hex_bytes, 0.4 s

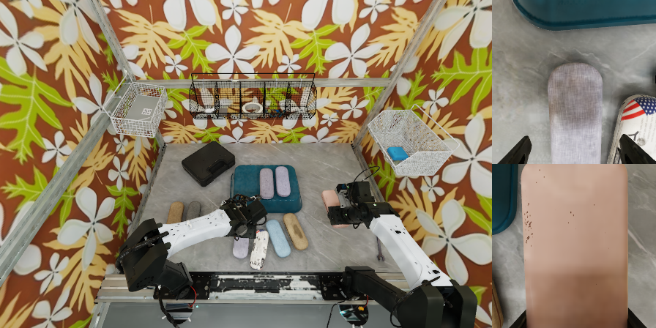R 360 758 353, -2 92 39, 100 0 6, 67. L -26 787 310, 2 96 29, 100 0 -7, 74. Camera 864, -1 77 64, 100 1 0

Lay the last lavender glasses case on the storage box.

80080080080080080073885B7BE9956AF7FB77708F
